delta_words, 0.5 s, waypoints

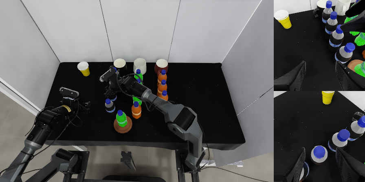R -155 714 472, -52 73 44, 64 -1 76, 51. L -277 688 361, 22 70 68, 95 0 -31, 51. Camera 912, -2 85 52, 100 2 0

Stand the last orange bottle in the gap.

R right 149 down 6 near 101 cw 3 tipleft 1 open 1 L right 0 open 1
